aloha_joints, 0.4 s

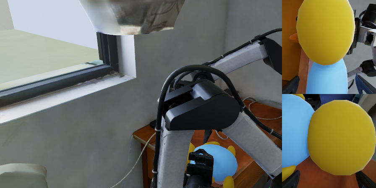R joints 44 143 117 -52 -37 -69, 306 202 31, -30 56 -77, 89 46 -1, 92. L joints 58 135 52 -81 63 76, 206 279 38, 53 -84 -14, 6 -13 99, 92. Camera -118 768 516, 70 -60 -39, -66 -75 -5
[1.017, 2.350, 0.902, -1.411, 1.098, 1.334, 1.00, 0.762, 2.499, 2.037, -0.909, -0.652, -1.212, 1.00]

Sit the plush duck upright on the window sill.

[1.018, 2.350, 0.902, -1.411, 1.098, 1.334, 0.96, 0.762, 2.494, 2.037, -0.910, -0.646, -1.212, 1.00]
